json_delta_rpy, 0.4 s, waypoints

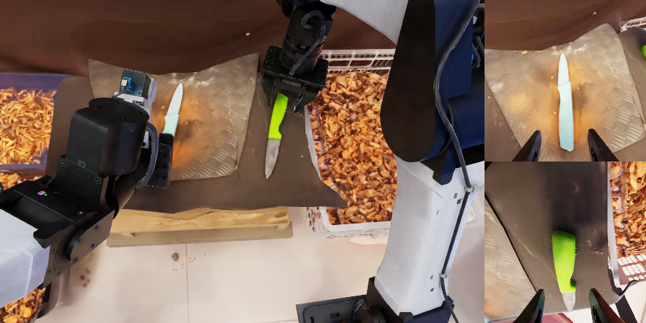R 378 -159 56, -16 7 -98, -40 -92 -1, 47. L 308 70 92, 72 -23 -66, -30 -95 0, 47. Camera 52 -2 563, 39 -12 -91, -13 -99 7

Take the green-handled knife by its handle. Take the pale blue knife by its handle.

{"right": {"position": {"x": -18.2, "y": 9.2, "z": 57.6}, "rotation": {"roll": 0.6, "pitch": -0.9, "yaw": -0.6}, "grip": 0.51}, "left": {"position": {"x": -19.8, "y": 4.5, "z": 27.1}, "rotation": {"roll": 1.3, "pitch": 1.7, "yaw": 0.7}}}
